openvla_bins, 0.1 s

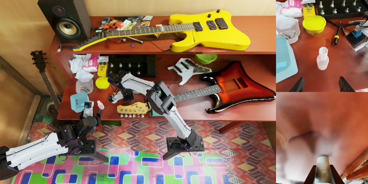R -54 47 1001, 14 46 88, -26 -84 48, 21. L -246 108 895, 14 -51 85, 99 13 -8, 56. Camera 931, -1 -47 -88

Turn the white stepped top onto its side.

128 128 128 124 117 132 48 128 128 128 128 128 128 151
